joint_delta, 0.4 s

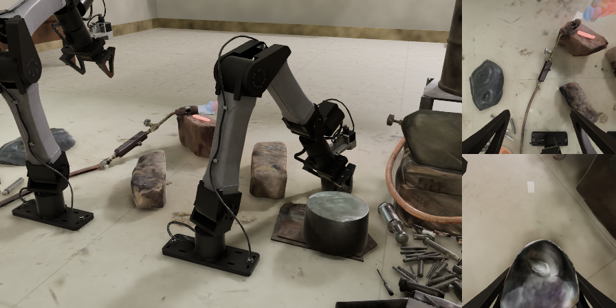R joints -25 104 57 -5 4 3, 395 -399 34, 52 -30 -80, -50 -87 0, 82. L joints 12 76 97 -83 6 12, 276 258 298, 47 0 -88, -1 -100 -1, 92. Camera -675 -532 549, 85 35 -39, 38 -93 0

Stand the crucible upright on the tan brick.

R499459537421492487495
